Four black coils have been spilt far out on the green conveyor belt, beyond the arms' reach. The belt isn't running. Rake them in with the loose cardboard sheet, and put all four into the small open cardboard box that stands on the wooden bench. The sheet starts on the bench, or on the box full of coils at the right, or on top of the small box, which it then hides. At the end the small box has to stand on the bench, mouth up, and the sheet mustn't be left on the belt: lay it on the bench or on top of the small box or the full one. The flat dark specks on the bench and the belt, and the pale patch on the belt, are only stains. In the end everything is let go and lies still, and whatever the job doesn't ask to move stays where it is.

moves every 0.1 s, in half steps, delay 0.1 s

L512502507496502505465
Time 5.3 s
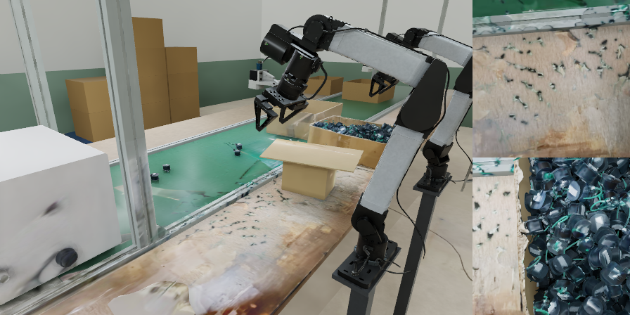C521 R643552566466588532569501573095 L520552438466588534570499571094

L523504517491506511465
L541508527487510520482
L546506529485508528500
L553504532486508536500
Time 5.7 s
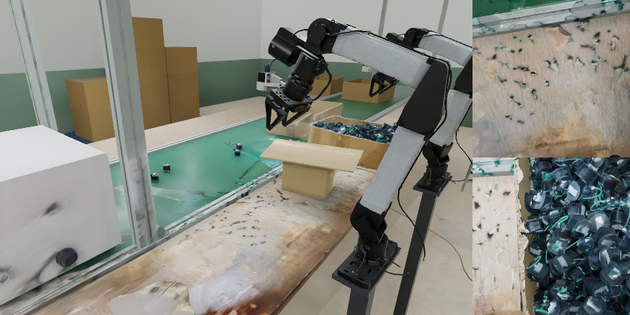C521 R643552566466588532569501573095 L527554444465588532577507563060

L554504537487508540500
L557510540488510541500
L558512543490512542500
L560516542492514542500
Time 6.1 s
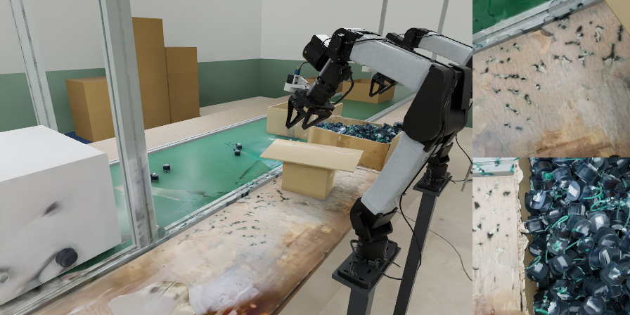C521 R643552566466588532569501573095 L542557452457584531584526548060

L562516543496514544500
L568520543498516545500
L575520544501518547500
L587526550502522549500
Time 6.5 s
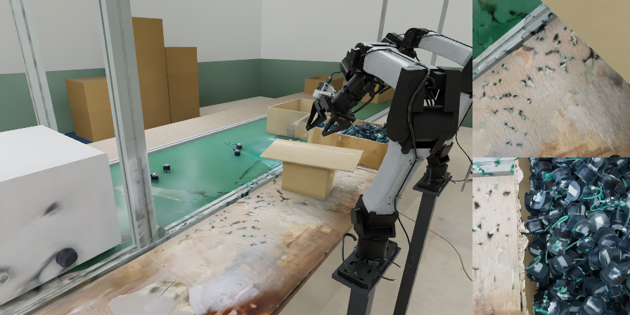C521 R643552566466588532569501573095 L559563460448577537586544528060

L597532552504526550500
L610536553507532553500
L618538554510534557500
L619546553511536559500
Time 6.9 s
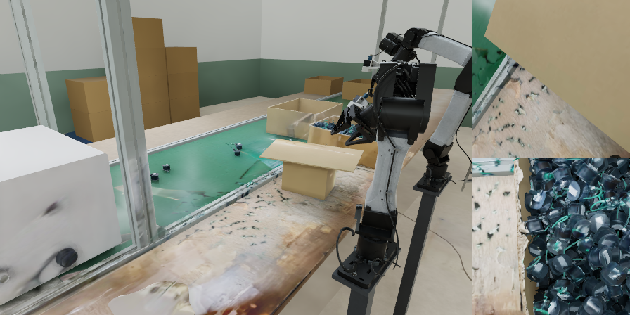C521 R643552566466588532569501573095 L581571469442566548577564505060

L617554552513536560500
L593560548512532558500
L574560546512528556500
L545556542510520551500
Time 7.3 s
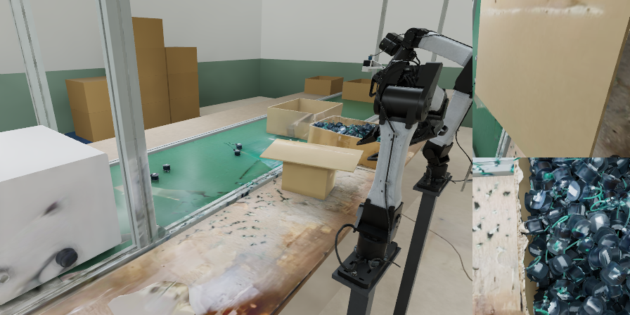C521 R643552566466588532569501573095 L601585476439550561556582489060

L528552536508516547500
L508540526506512542500
L499532517504508537500
L495512511504506526500
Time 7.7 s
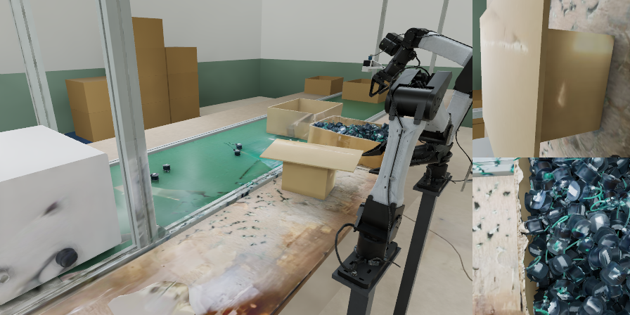C521 R643552566466588532569501573095 L604595480435539565540591485060

L495498507504504519500
L492490503504502515500
L491490500503502512500
L491492500501502512500
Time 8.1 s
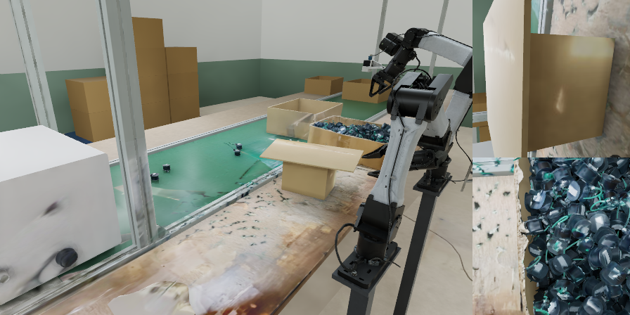C521 R643552566466588532569501573095 L605596481434537566537592486060

L492492499501502512500
L492492499501502512500
L494494499501500507500
L496496498
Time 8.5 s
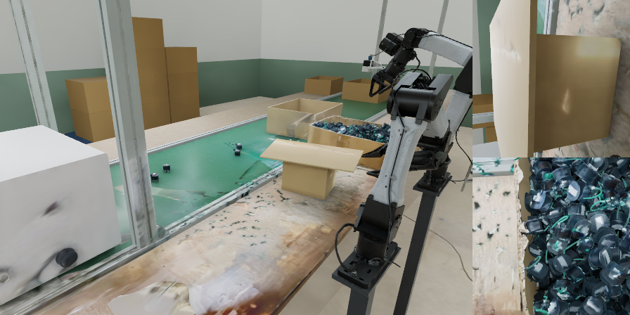C521 R643552566466588532569501573095 L604595481434533567533593487060

hold
hold
hold
hold
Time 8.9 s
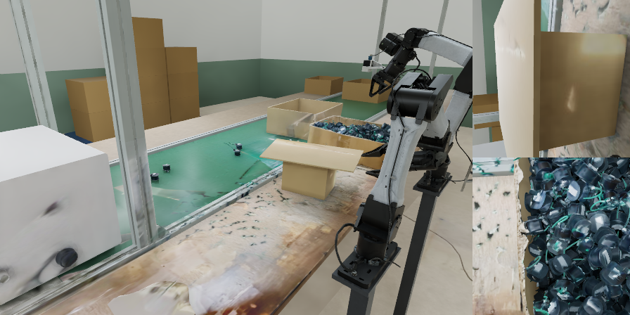C521 R643552566466588532569501573095 L603595481433532567531594486060

hold
hold
hold
L495500515
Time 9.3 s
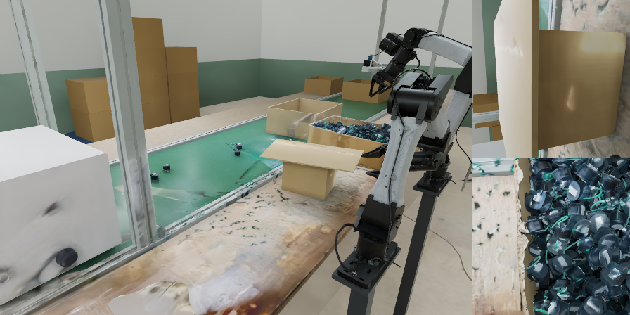C521 R643552566466588532569501573095 L603595481433532567532594486060

L488500527501502498500
L480500539
L469498545501506498500
L466488546503506497500
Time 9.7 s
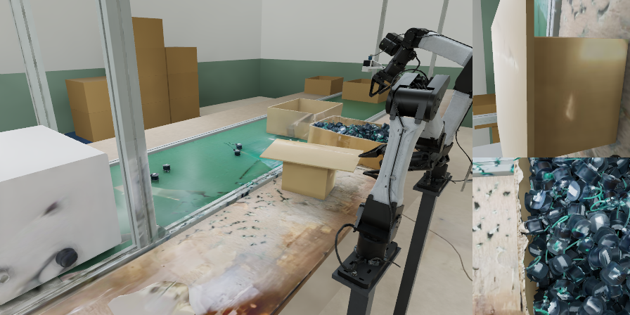C521 R643552566466588532569501573095 L600597485432533566530594485060

L469482545504506495500
L474484539504504495500
L474492528
L486496516
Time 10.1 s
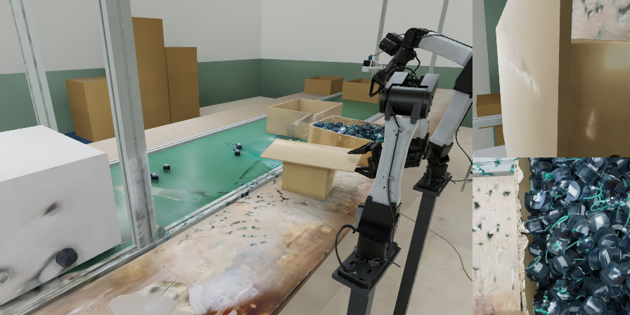C521 R643552566466588532569501573095 L594596490432531566529595486060

L496494509501504494500
L505492509503504493460
L504492506504502491460
L504492506504502491473
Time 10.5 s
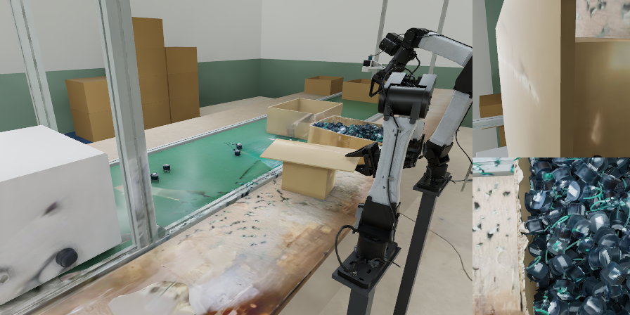C521 R643552566466588532569501573095 L593596490432531566528595485021

L504494506504502491492
L504496506502502490495
L505504504500502491500
L505506504500502491500
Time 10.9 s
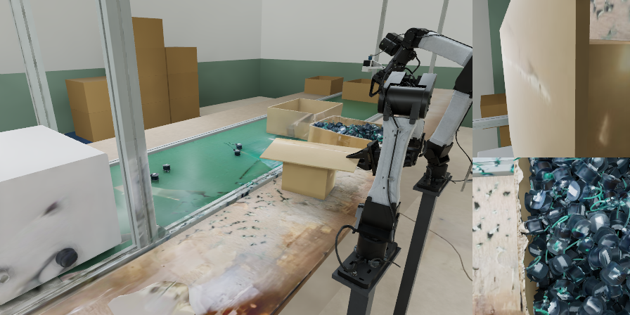C521 R643552566466588532569501573095 L593594490432530567528595486016

L505506504501502494500
L504490502498502495484
L503474499495502496484
L501456498492504494487
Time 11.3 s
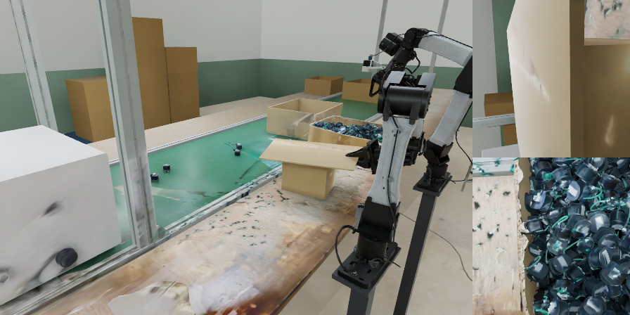C521 R643552566466588532569501573095 L592589491430526567525596489010

L500454500486506492491
L496450500483508490494
L490440502482508492500
L485426500486504498500
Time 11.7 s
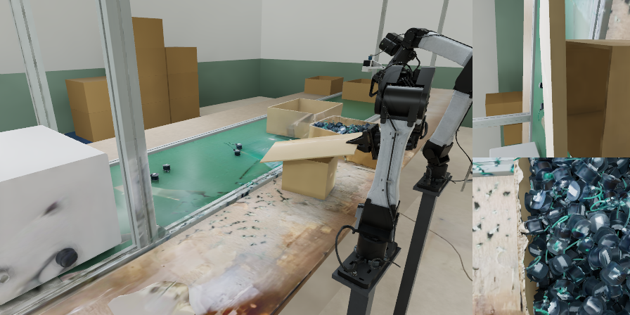C521 R643552566466588532569501573095 L590578492432530567529595487004

L481414498491502500500
L489414500497500503497
L490414498501498507497
L491438496501496512497
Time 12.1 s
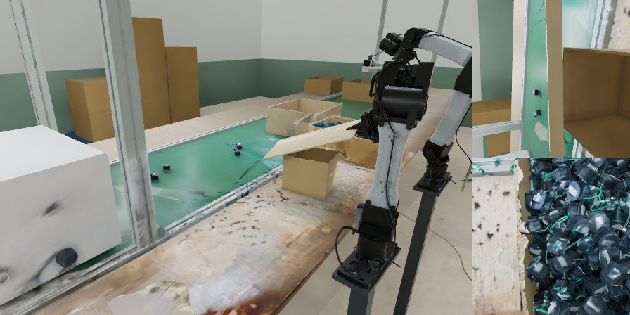C521 R643552566466588532569501573095 L591566494437536569537592485004

L488462493498496514497
L485478489497494516497
L487480490498494514497
L488478493501494513497
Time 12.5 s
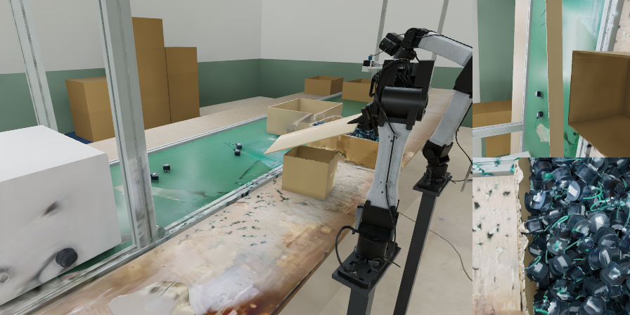C521 R643552566466588532569501573095 L591564493437537569536592484004

L487476494503494512497
L489478495503494512497
L489482495503494512497
L491486496502496510497
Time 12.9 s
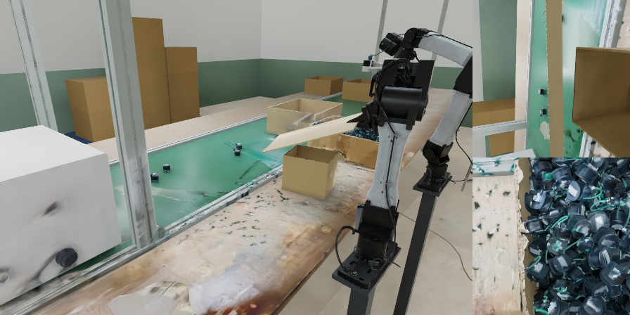C521 R643552566466588532569501573095 L590562493435535568534593485004

L495492498501498507497
hold
hold
hold
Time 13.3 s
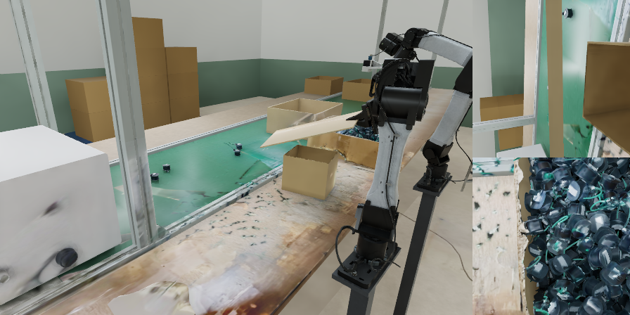C521 R643552566466588532569501573095 L589561493433532567531594486004

hold
hold
hold
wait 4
L483500510493500495497
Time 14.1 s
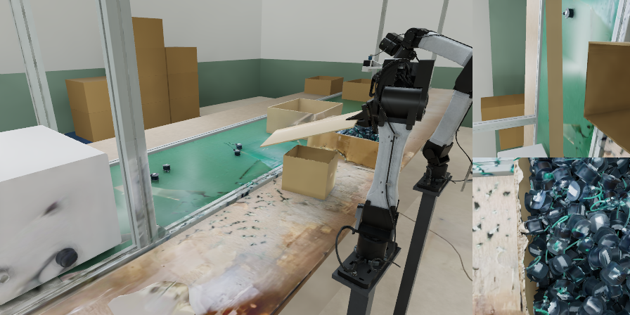C521 R643552566466588532569501573095 L589561493433532567531594486004

L462498521487500494497
L433492538481502489497
L413480553480504485497
L395472565484510482497
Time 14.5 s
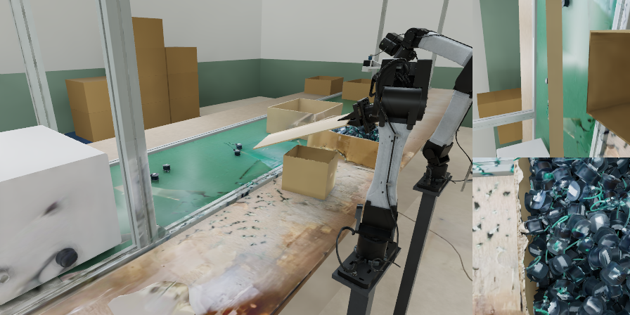C521 R643552566466588532569501573095 L578562496431539561533592479004

L385472572486514483497
L376478572489518484497
L374480573493520486497
L371490574497520488497
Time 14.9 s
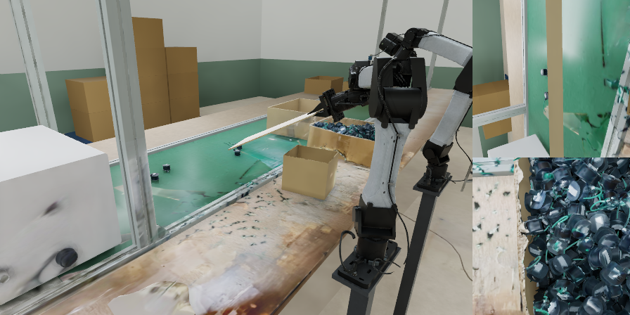C521 R643552566466588532569501573095 L552557503432547556541588475004

L369502578498522490497
L368510575500524491497
L365508572503524493497
L363504566507526494497
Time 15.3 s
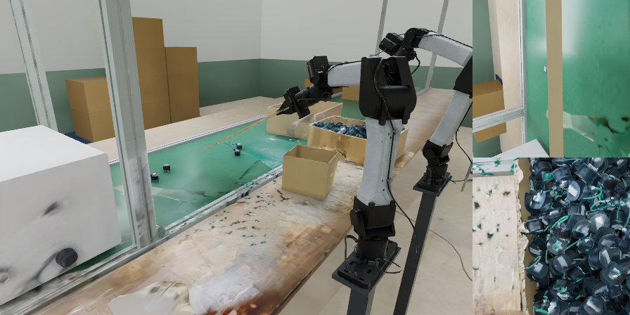C521 R643552566466588532569501573095 L526560509435553555544585471004

L360502565511526496497
L358504560512526497497
L356506559516526498497
L355510556519528502497
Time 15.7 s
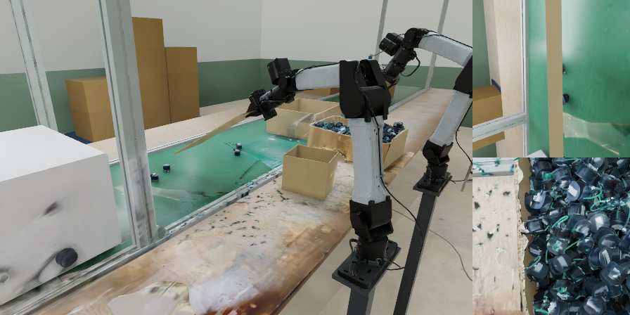C521 R643552566466588532569501573095 L499563513437553557545584471004

L356512554522528505497
L354518547523528508497
L354522543525528509497
L365530532522526510497
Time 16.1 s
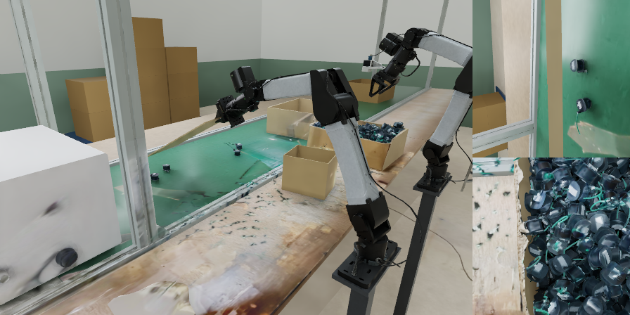C521 R643552566466588532569501573095 L473569515440549563543586474004

L378534525522524510497
L406540515516522503497
L424544513513520499497
L453544508508516492497
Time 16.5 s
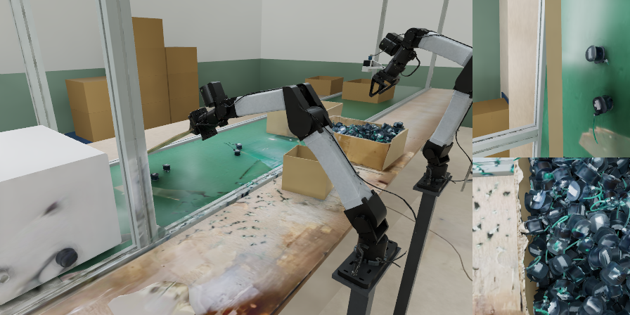C521 R643552566466588532569501573095 L453578513441546566542588476004

L473550506504514486497
L497542507500514480497
L511538509497514477497
L518534508495512476497
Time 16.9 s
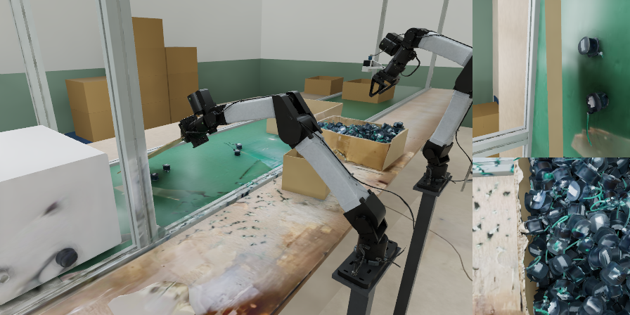C521 R643552566466588532569501573095 L449583512445550567546585474004

L521536507495510476497
L525540502496508474497
L531544499495508472497
L537540495494508469497
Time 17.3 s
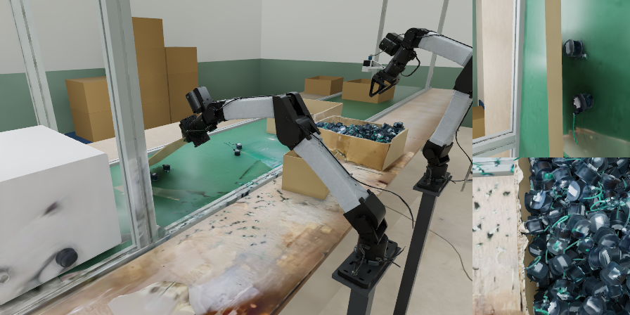C521 R643552566466588532569501573095 L452585511449557564552580470004

L543530493494508469497
L557526484492508464497
L571520477489506460497
L592510466486508457497
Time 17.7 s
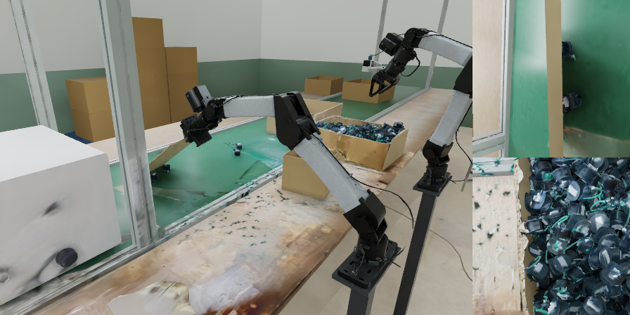C521 R643552566466588532569501573095 L454584510452560564556577470004

L606500459486508457497
L611502453484508456497
L612504455486506457497
L612508460487506459497
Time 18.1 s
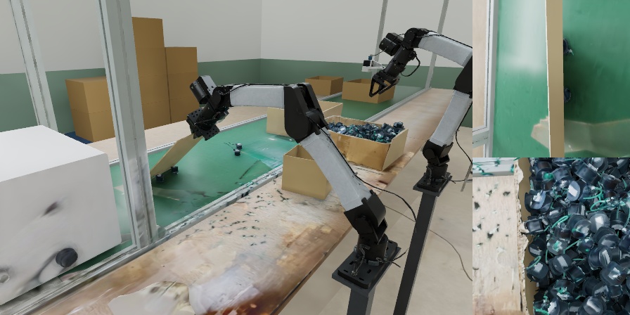C521 R643552566466588532569501573095 L463578503457568560563570466004

L614510461489506460497
L616510460491506461497
L616510460492506464497
L617512458492506464497
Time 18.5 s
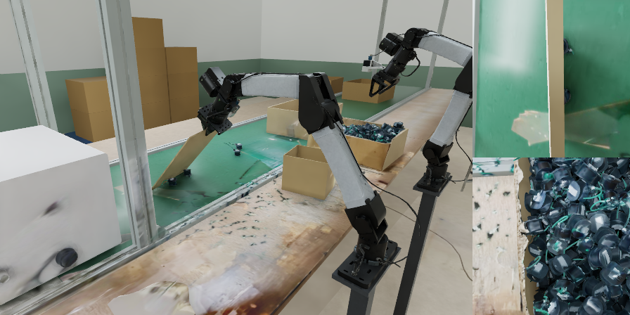C521 R643552566466588532569501573095 L475574496463573557568564464004

L617514458493506466497
L614516461494506469497
L611518462495506472497
L602520467495506472497
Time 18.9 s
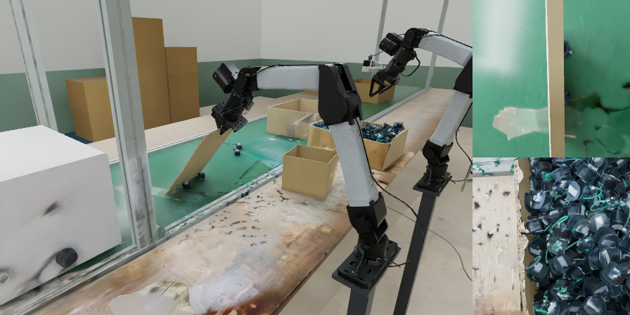C521 R643552566466588532569501573095 L488571490467576556571559462004

L594522470496506474497
L581524475495504476497
L574526476496504479497
L551512488498504484497
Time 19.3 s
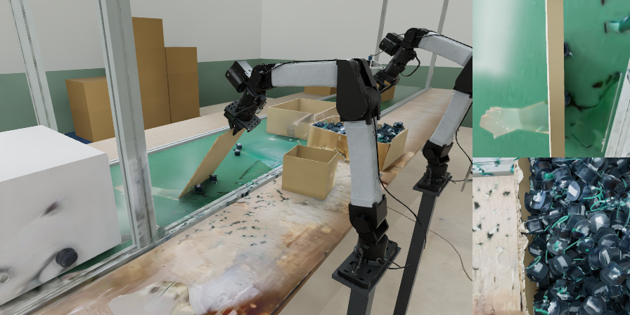C521 R643552566466588532569501573095 L497571486469577556572557461004

L532500497500504489497
L513474506505504498497
L501452512508504506497
L495428517514504513497
